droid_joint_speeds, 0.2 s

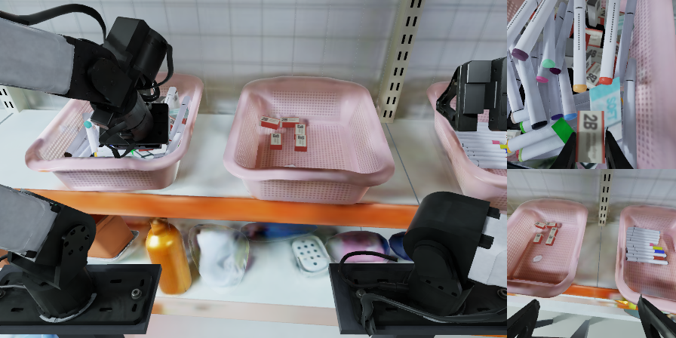R joints 55 8 53 -91 42 36, 108 -271 234, 84 3 -54, 3 -100 -1, 92. L joints -24 59 27 -23 -21 -22, 260 183 87, 64 11 -76, 11 -99 -6, 25. Camera -246 -16 425, 78 2 -62, 1 -100 -2

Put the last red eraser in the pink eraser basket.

[0.00, 0.00, 0.00, 0.00, 0.00, 0.00, 0.00, -0.32, -0.02, 0.43, -0.54, -0.38, -0.40, 0.81]
